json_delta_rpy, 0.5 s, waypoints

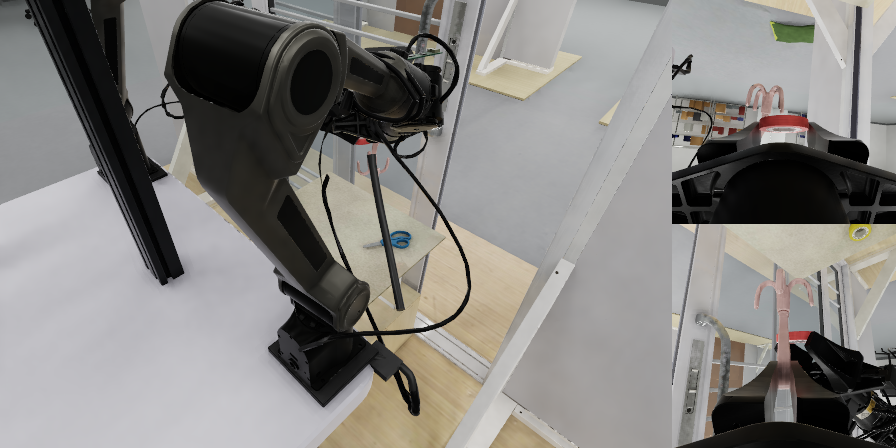R 274 -141 944, 52 63 -57, -77 64 0, 10. L 307 -73 901, 13 -88 -45, 98 19 -10, 49. Camera -211 -528 1276, 53 53 -66, 71 -70 1

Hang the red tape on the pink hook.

{"right": {"position": {"x": 0.0, "y": -0.2, "z": -0.1}, "grip": 0.00}, "left": {"position": {"x": 2.2, "y": -17.8, "z": -16.0}, "rotation": {"roll": -0.2, "pitch": 0.3, "yaw": -0.1}, "grip": 0.45}}
